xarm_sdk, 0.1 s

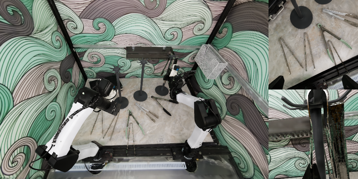R 538 -223 309, 99 -1 13, 1 -99 -12, 3. L 199 199 298, 36 -16 -92, -41 -91 0, 94. Camera -147 74 865, 65 -2 -76, -2 -100 1
right.set_servo_cartesian([538.3, -223.0, 308.8, -42.8, -79.7, -137.1])
right.set_gripper_position(25)
left.set_servo_cartesian([199.4, 198.6, 297.6, -179.8, -23.5, -24.5])
left.set_gripper_position(850)

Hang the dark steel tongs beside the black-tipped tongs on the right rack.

right.set_servo_cartesian([540.5, -223.6, 297.9, -51.5, -81.3, -128.5])
right.set_gripper_position(0)
left.set_servo_cartesian([199.4, 198.8, 297.3, -179.7, -23.5, -24.4])
